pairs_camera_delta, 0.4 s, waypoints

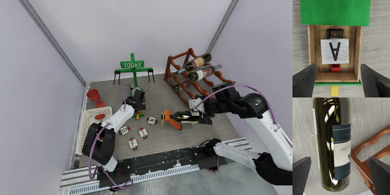R 281 80 613, -51 25 82, 2 -95 30, 87. L -64 66 832, -3 -10 99, 100 -8 2, 65. Camera 824, -1 -54 -84

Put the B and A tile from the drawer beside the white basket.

R: position x=+1 y=+0 z=+1 rotation rx=-0.2 ry=+0.1 rz=-0.6 grip=+1 | L: position x=-8 y=+5 z=+8 rotation rx=-16.6 ry=+1.1 rz=+0.4 grip=-1
